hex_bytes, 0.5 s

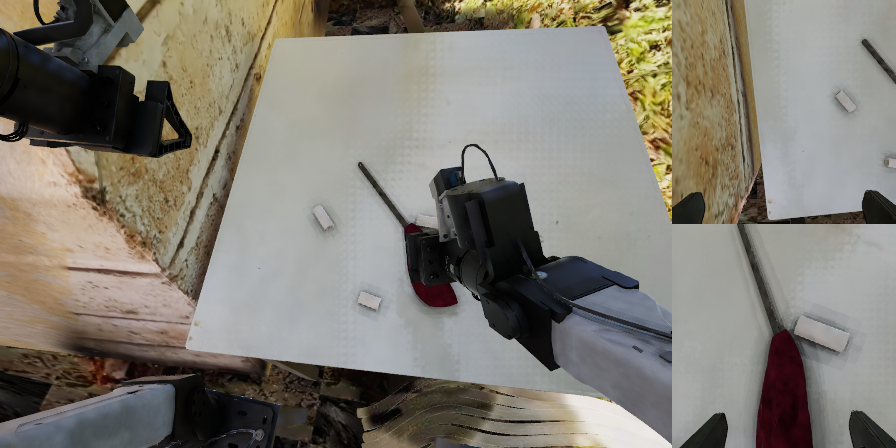R 108 475 223, -17 78 60, 98 8 17, 73. L -233 250 261, 10 90 43, 98 -2 -20, 92. Camera 550, -8 87 49, 100 9 0

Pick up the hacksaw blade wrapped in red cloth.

7D87DA84F81A81C7E2380800800800800800800000
